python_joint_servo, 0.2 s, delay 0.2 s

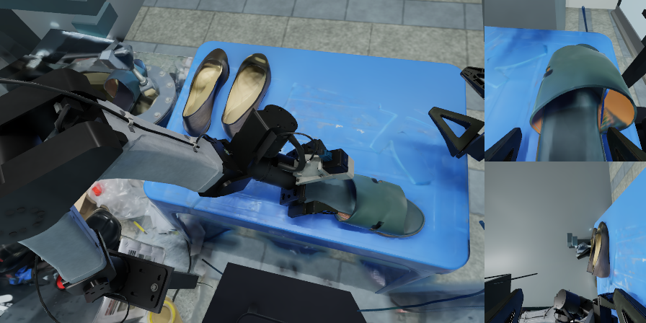R joints -4 100 31 68 -61 90, 374 -188 317, 54 84 -1, -2 0 -100, 91. L joints -43 111 44 27 35 25, 247 -53 178, 7 -85 -52, -100 -8 1, 88. Camera 59 -2 708, 35 22 -91, 25 -96 -13
right.servo_j([-0.068, 1.741, 0.540, 1.180, -1.067, 1.569])
right.gripper.move(0.091)
left.servo_j([-0.754, 1.931, 0.766, 0.475, 0.611, 0.437])
left.gripper.move(0.088)

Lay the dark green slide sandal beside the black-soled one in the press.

right.gripper.move(0.092)
left.servo_j([-0.753, 1.928, 0.736, 0.475, 0.600, 0.437])
